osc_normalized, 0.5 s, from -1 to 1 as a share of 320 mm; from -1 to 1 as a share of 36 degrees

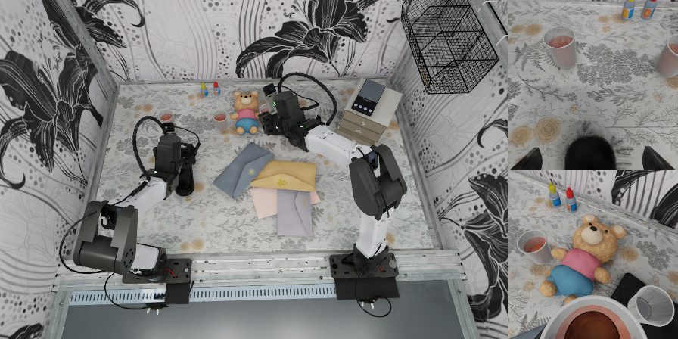R 470 -35 160, 72 38 -58, 46 -89 0, 50. L 376 264 112, 81 7 -59, 9 -100 0, 75. Camera -166 21 995, 46 -1 -89, -3 -100 0

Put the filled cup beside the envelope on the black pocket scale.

[0.078, -0.396, 0.137, 0.002, -0.004, -0.374, -0.03, 0.000, 0.000, 0.000, 0.000, 0.000, 0.000, -0.64]
